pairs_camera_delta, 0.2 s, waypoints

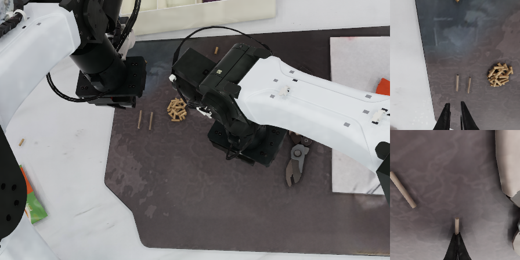R 92 38 744, 18 39 90, 85 40 -34, 2. L -114 -48 768, 19 39 90, 98 0 -20, 13. Camera 719, -18 -39 -90

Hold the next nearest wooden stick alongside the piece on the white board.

R: position x=-5 y=-9 z=-16 rotation rx=+0.4 ry=-0.8 rz=-0.2 grip=-2 | L: position x=+12 y=+1 z=-9 rotation rx=+0.0 ry=-0.1 rz=-0.1 grip=-1
